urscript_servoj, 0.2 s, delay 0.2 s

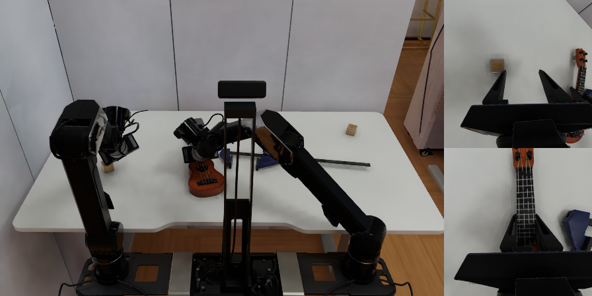R joints 60 141 -110 20 -32 34, 358 114 22, 71 19 -68, 25 -97 0, 32. L joints -1 84 -30 -10 7 -32, 312 341 64, 68 10 -73, 43 -86 28, 71. Camera -661 37 822, 80 0 -60, 0 -100 0
servoj([1.0505, 2.4680, -1.9205, 0.3450, -0.5508, 0.5850]) # right
rq_move(171) # right
servoj([-0.0191, 1.4679, -0.5307, -0.1697, 0.1168, -0.5637]) # left
rq_move(68) # left

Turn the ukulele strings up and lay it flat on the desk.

servoj([1.0527, 2.4724, -1.9277, 0.3530, -0.5484, 0.5862]) # right
rq_move(255) # right
servoj([-0.0088, 1.4550, -0.5479, -0.0782, 0.2116, -0.4783]) # left
rq_move(70) # left
